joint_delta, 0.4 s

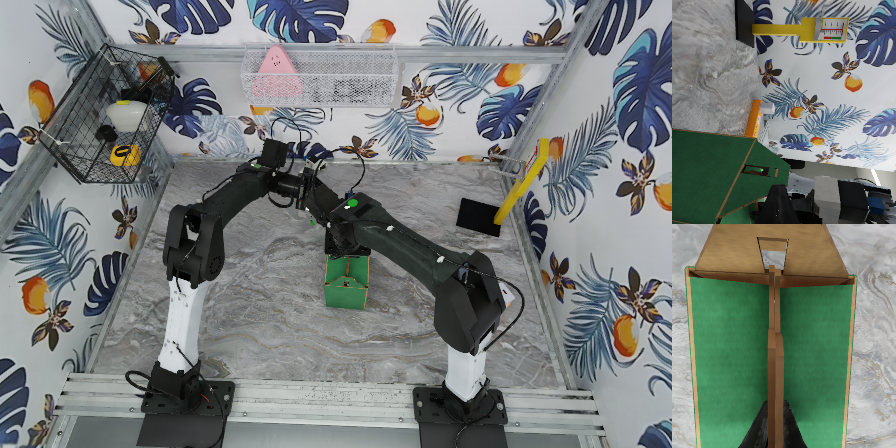R joints 44 108 95 -65 16 45, 322 -54 152, 33 -5 -94, -4 -100 4, 9. L joints -17 135 113 -31 77 -40, 451 -11 188, -16 -97 -18, 0 -18 98, 0. Camera -116 -43 903, 56 3 -83, 3 -100 -1

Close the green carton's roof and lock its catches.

R501494494508495508491
